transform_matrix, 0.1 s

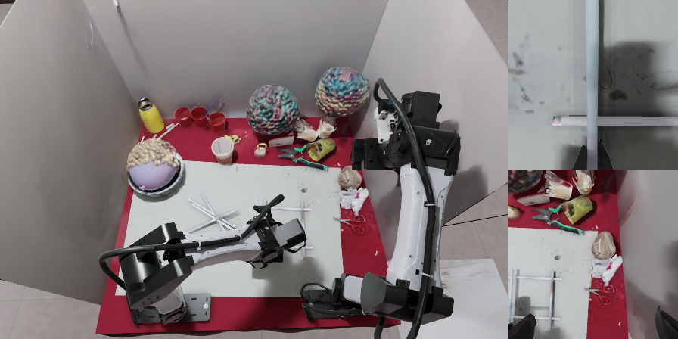R 281 -279 307, 48 -1 -88, -2 -100 0, 92. L 142 -20 27, 22 -2 -98, -7 -100 0, 7. Camera -96 5 931, 49 -1 -87, -3 -100 -1
right matrix: 0.877 -0.023 0.480 0.281 -0.019 -1.000 -0.014 -0.279 0.480 0.003 -0.877 0.307; gripper: 0.092
left matrix: 0.974 -0.070 0.217 0.142 -0.067 -0.998 -0.019 -0.020 0.218 0.004 -0.976 0.027; gripper: 0.007

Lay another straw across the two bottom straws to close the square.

right matrix: 0.877 -0.022 0.481 0.281 -0.018 -1.000 -0.014 -0.279 0.481 0.003 -0.877 0.307
left matrix: 0.974 -0.070 0.214 0.141 -0.069 -0.998 -0.012 -0.019 0.215 -0.003 -0.977 0.021; gripper: 0.005
